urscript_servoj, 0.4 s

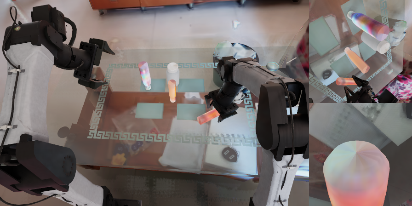R joints 8 122 89 -62 -12 67, 370 -144 23, -11 20 -97, -86 -50 -1, 71. L joints 11 98 109 -77 29 -61, 385 224 285, 45 -40 -79, 77 -28 58, 91. Camera -2 -1 700, 52 13 -84, 8 -99 -11
servoj([0.1329, 2.1220, 1.5535, -1.0816, -0.2094, 1.1689]) # right
rq_move(59) # right
servoj([0.1956, 1.7034, 1.9059, -1.3421, 0.5086, -1.0651]) # left
rq_move(3) # left

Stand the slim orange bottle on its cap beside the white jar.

servoj([0.1911, 2.0644, 1.5095, -1.0419, -0.0945, 1.2392]) # right
rq_move(56) # right
